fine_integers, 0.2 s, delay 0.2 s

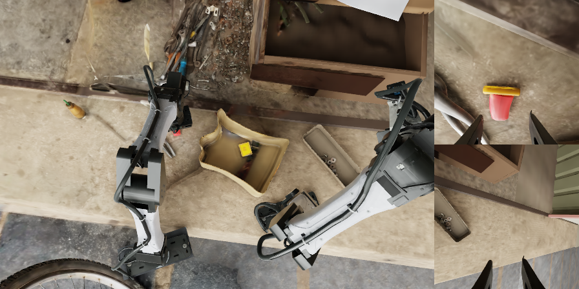R 72 -424 397, 24 -67 -70, -22 -74 63, 30. L 381 45 39, 7 1 -100, -6 -100 -1, 48. Camera 16 20 972, 27 -9 -96, -31 -95 0
7236,-42448,39689,23831,-1525,3914,2964,38104,4518,3853,-31268,980,-1013,4821

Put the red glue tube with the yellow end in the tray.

7253,-42435,39678,23839,-1526,3928,2956,38078,4837,4345,-31235,881,-1167,4904
